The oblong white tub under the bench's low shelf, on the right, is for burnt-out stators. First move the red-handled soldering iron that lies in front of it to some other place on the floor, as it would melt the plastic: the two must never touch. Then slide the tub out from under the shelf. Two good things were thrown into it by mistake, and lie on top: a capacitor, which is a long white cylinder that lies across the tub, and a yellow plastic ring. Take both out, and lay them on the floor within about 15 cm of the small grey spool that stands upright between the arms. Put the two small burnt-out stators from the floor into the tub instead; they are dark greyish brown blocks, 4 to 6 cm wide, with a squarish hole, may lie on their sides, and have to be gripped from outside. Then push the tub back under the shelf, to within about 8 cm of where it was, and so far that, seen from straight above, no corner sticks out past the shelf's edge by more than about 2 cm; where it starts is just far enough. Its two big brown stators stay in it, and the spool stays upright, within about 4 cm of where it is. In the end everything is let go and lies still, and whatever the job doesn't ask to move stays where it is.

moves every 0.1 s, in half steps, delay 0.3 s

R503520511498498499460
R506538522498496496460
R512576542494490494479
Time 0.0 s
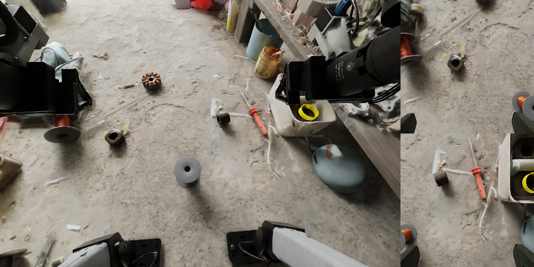C560 R554562309495588547600502507092 L439562301497587548600499507092

R518604555493486491500
R520628563490482489500
R525638564487480487500
R525638564487480487500
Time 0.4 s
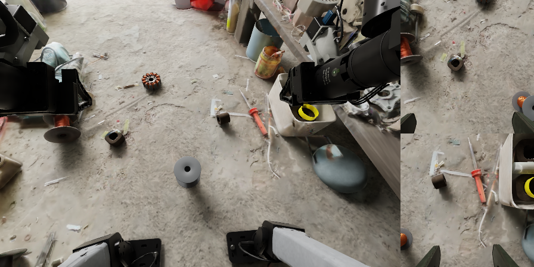C560 R555569315495588547600501509051 L439562301497587548600499507092

R527638565487480487500
R525630559488480488500
R526622555488482488500
R520590537492486490500
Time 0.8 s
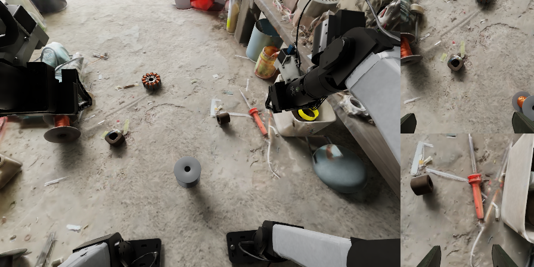C560 R558592327496591542598497518051 L439562301497587548600499507092

R516562524493488491500
R513530510499492495500
R510514506
R508508502
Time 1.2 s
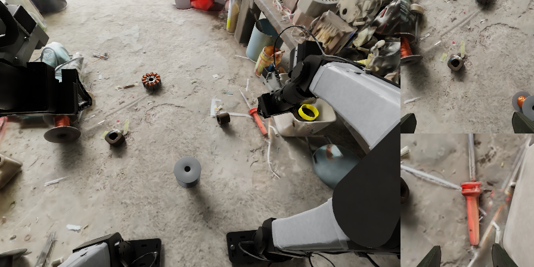C560 R561611336496593536596494526051 L439562301497587548600499507092

R506506501
R506506501
R505506499
R503506499
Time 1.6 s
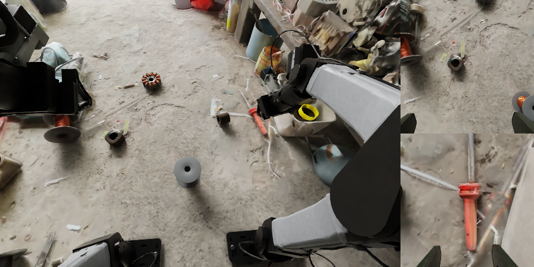C560 R561612337497593536596492528051 L439562301497587548600499507092

R501504498
hold
hold
hold
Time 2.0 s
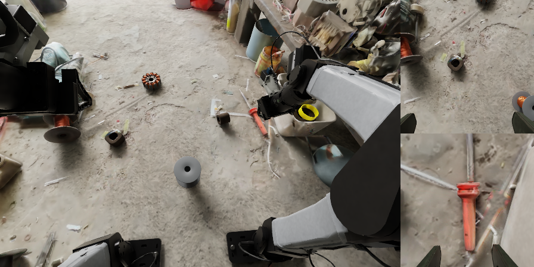C560 R562613337497593536595492529051 L439562301497587548600499507092

hold
R499522509
R500544516
R499570518
R496582519
R494572518
R494562515
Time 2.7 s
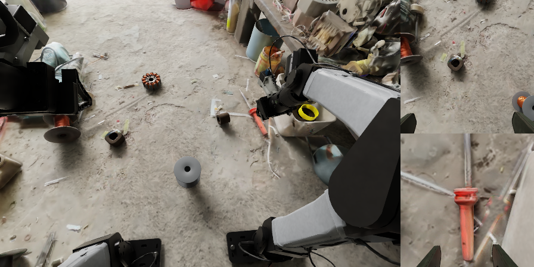C560 R562617340498593538595491529051 L439562301497587548600499507092

R494546515
R493538512
R493524508
R492512502
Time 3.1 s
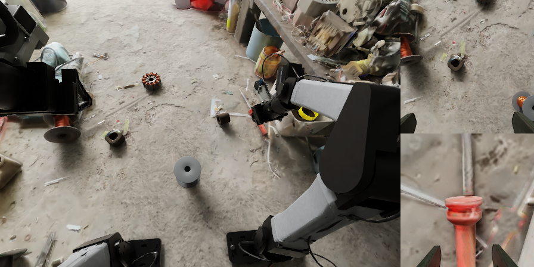C560 R563630343498593536595491529051 L439562301497587548600499507092

R492502502
R492500502
R492500502
R492500502
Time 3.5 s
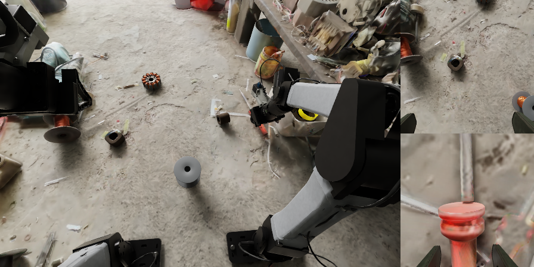C560 R563633344498593536595491529051 L439562301497587548600499507092

R493500500
R493500500
R493500500
R496500500
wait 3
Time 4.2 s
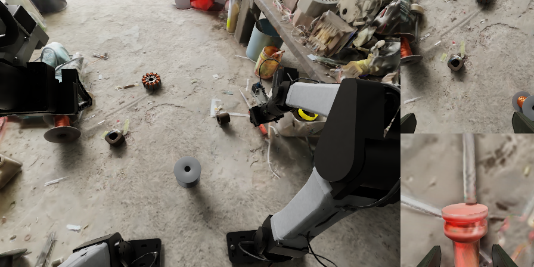C560 R562633344497593536595492529051 L439562301497587548600499507092

R500500500500502500460
R500500500500502500460
R500500500500500500471
R500500500500500500479
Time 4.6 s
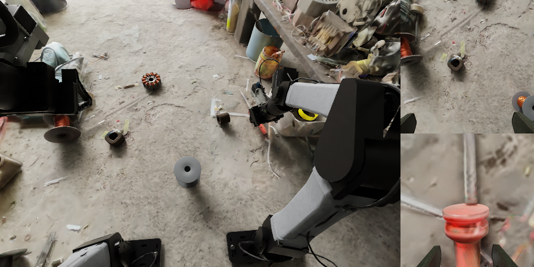C560 R562633344497593536596492528040 L439562301497587548600499507092

R500500500500500500479
R500500500500500500479
hold
hold
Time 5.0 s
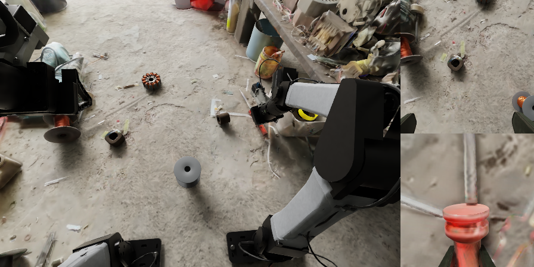C560 R562634344497593536596492528023 L439562301497587548600499507092

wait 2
R493472503
R484446507503500499490
R450418517505504499490
R423394528510508499490
R382400549515516502490
R362412567520528502490
R351432567517536503490
R349456561512542503490
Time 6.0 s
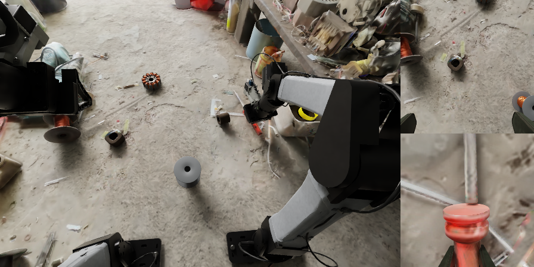C560 R552629343498595530596493528023 L439562301497587548600499507092

R355478556507546504490
R358480555505548503490
R374484555510546503490
R389494553511544504490
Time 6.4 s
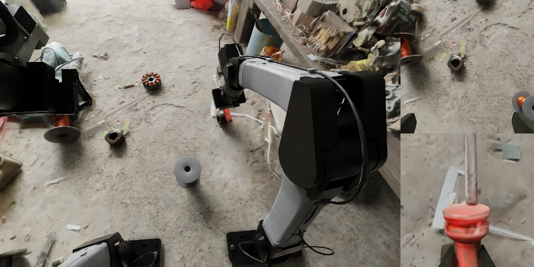C560 R525622351501594534598492519023 L439562301497587548600499507092

R432514541512534503490
R463526534512526503490
R490534524507516500490
R499536518505510499490
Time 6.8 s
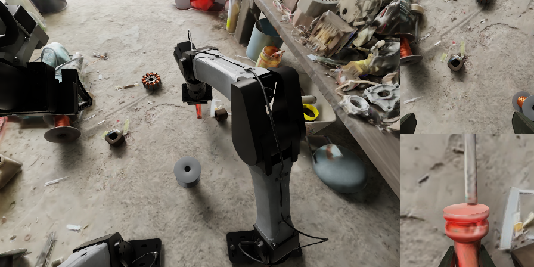C560 R502625357507594532600492502023 L439562301497587548600499507092

R501518514505506499490
R502502508
R505498503
R505498503
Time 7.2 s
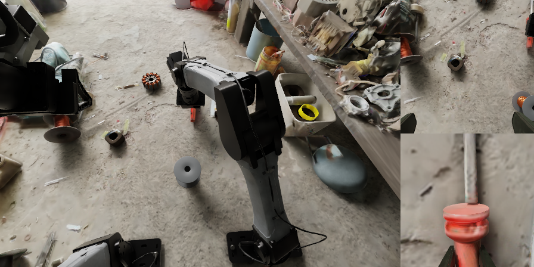C560 R498633359509594533600493495023 L439562301497587548600499507092

R505498503
R505498503
R505498503
R502498504
hold
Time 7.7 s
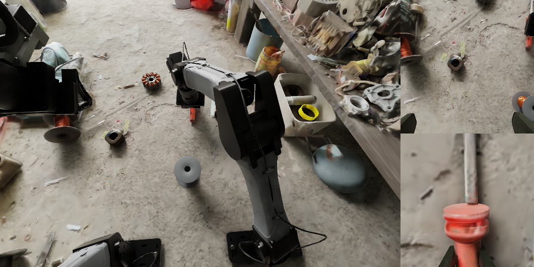C560 R498633359509594534600493494023 L439562301497587548600499507092

hold
hold
hold
R499498502500500500520
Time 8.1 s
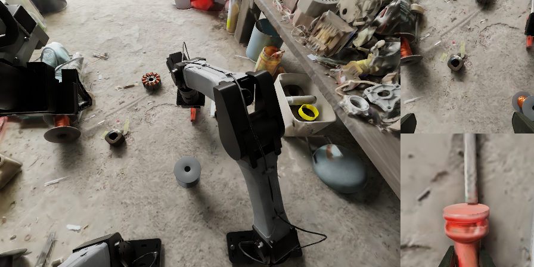C560 R499633359510593534599492493023 L439562301497587548600499507092

R498500499500500500520
R498476499500500500516
R498456499
R503410499
R507372504504498505500
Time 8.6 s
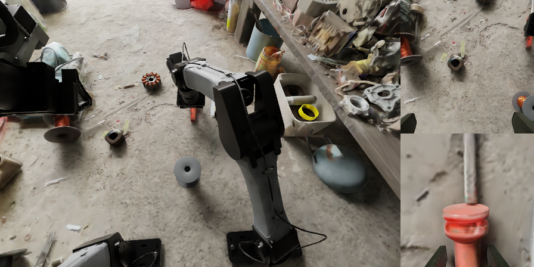C560 R499634359511593534599491493041 L439562301497587548600499507092

R551370496507498500500
R595378489511496493500
R634396478508494486500
R661420468503492479500
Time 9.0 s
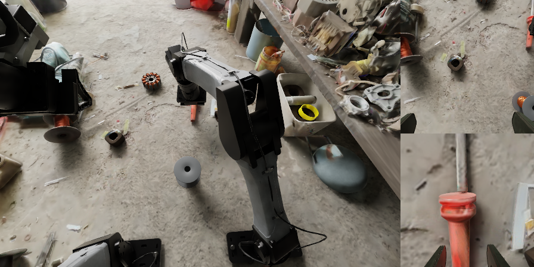C560 R501626357513595529599488493041 L439562301497587548600499507092

R664442463500490477500
R659450460500488477500
R656448460500486477500
R656444460500486477500
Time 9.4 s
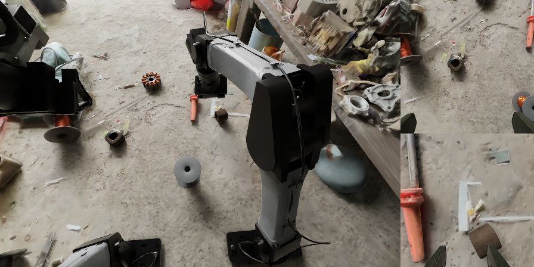C560 R520613353519593532598482493041 L439562301497587548600499507092

R657444459499486474500
R656446458499484474500
R644450458498484476500
R632454458497484477500
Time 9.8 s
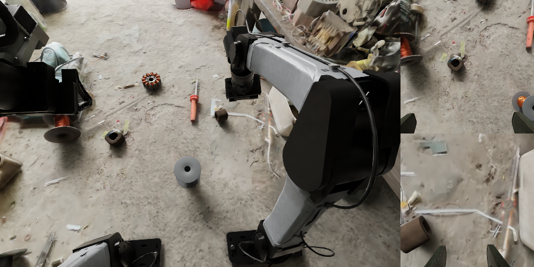C560 R549607347530590531595470495041 L439562301497587548600499507092

R597464467497486482500
R566472472497486486500
R532478482498488492500
R515482486499490495500
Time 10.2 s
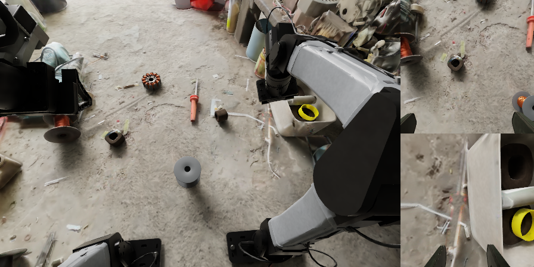C560 R569602343538587532592461497041 L439562301497587548600499507092

R509482489501494498500
R509482489
R509482489
R509482489
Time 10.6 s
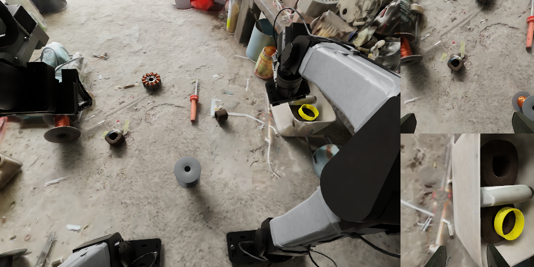C560 R574601341540586531590457502041 L439562301497587548600499507092

R505484491
R500492496
hold
R498506499
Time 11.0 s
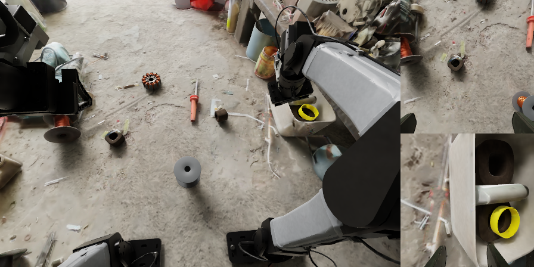C560 R575599340541585532590456502041 L439562301497587548600499507092

R498504499
hold
hold
hold
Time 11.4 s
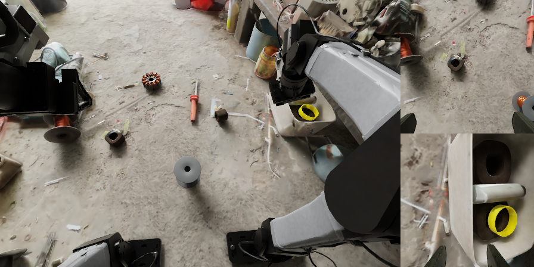C560 R575599340540585533590456503041 L439562301497587548600499507092

hold
R511520509500500500493
R522540518500498500493
R528558519
R526572518491498499500
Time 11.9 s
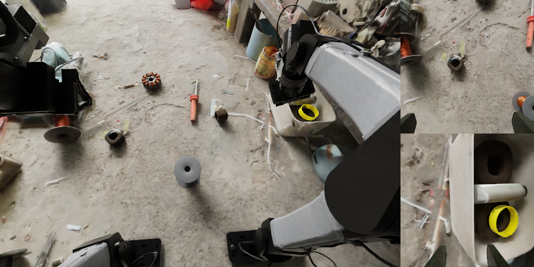C560 R575599340540585533590457502039 L439562301497587548600499507092

R520578517488498500500
R517574515490498501500
R512552507490498501500
R505536503492498502500
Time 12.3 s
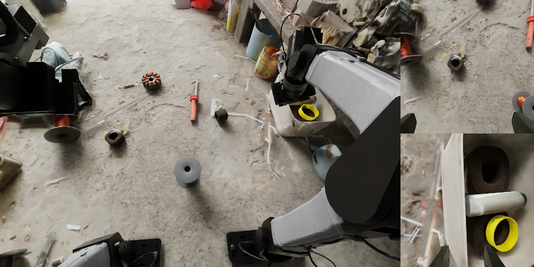C560 R580604344541584536590456500035 L439562301497587548600499507092

R501526503493498500500
R499524502495498501500
R499524502495498501500
R499524502495500501500
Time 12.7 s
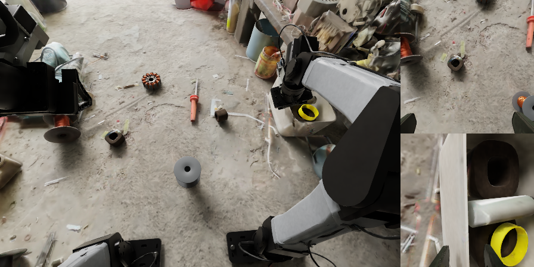C560 R582609345540584535590456502035 L439562301497587548600499507092

R500522500
R500514500
R500506500
hold
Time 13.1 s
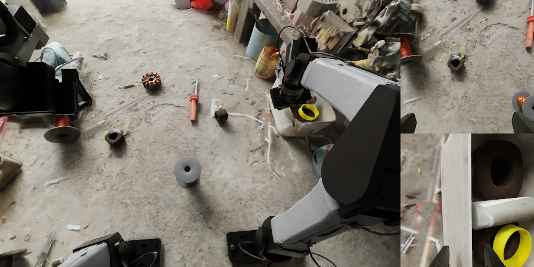C560 R582611345540585534590457503035 L439562301497587548600499507092

hold
R500500500498500499466
R500500500498500499466
R500500500500500500489
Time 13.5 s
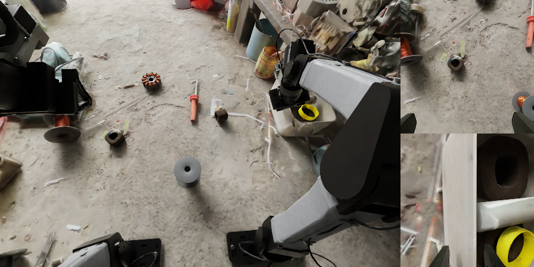C560 R582612345540585533590457503035 L439562301497587548600499507092

R500500500499498497490
R500500500499498497490
hold
hold
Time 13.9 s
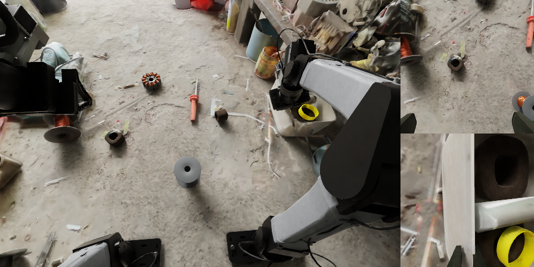C560 R582612345539586534590457502012 L439562301497587548600499507092

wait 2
R506478506506502494490
R513454513513504489490
R526414523527508481490
R536374533540512472490
R542340539551516465490
R548304548563520461490
R520310537560518470490
R490318520552514482490
R464326506547510488490
R444330499546508497490
R436334499548506501490
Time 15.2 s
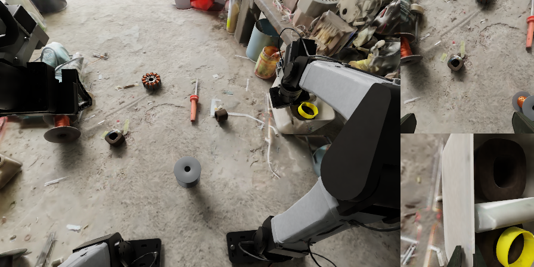C560 R581611347540584538591458499012 L439562301497587548600499507092

R430342500546504504490
R430350500545502506491
R429358502544502508492
R429364502543500509492
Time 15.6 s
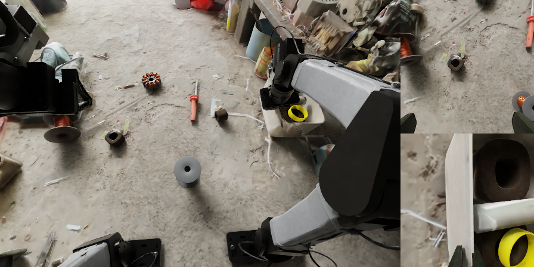C560 R570611344532587537594466500010 L439562301497587548600499507092

R426368503541500513493
R423374501540498515493
R418380500541496517494
R414384500540494519494
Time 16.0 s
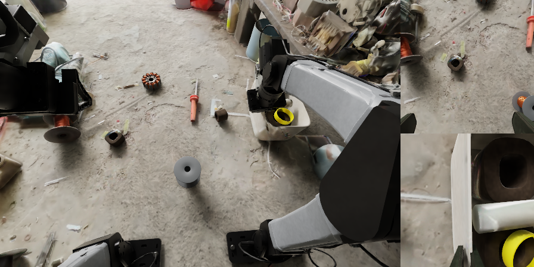C560 R556610340521591537597477502008 L439562301497587548600499507092

R411388501538494523495
R421388507537496520496
R434390509538496518496
R458388517537498513497
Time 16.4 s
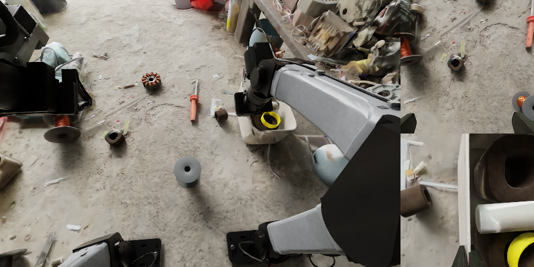C560 R541611335508592537599489504005 L439562301497587548600499507092

R476388521538498506497
R490422508524500503498
R496458491509502501498
R500486477498502499498
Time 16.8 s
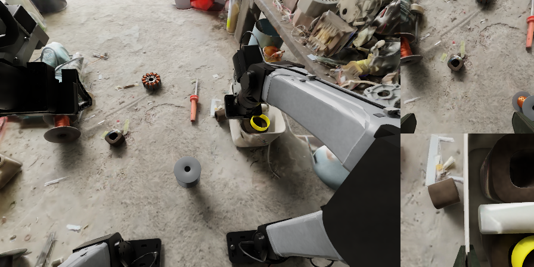C560 R535611333502593537600496505004 L439562301497587548600499507092

R504512465488502497498
R503510467489502498498
R503506472491502499498
R503506472491502499498
R501506470491502499498
R501506470491502499498
R501506470491502499498
R501506470491502499498
R501506470491502499498
R499504486496502500540
R498500499500500500540
R499476495502500501532
R494452490503500499509
R505420475500496500500
R518386478503494502500
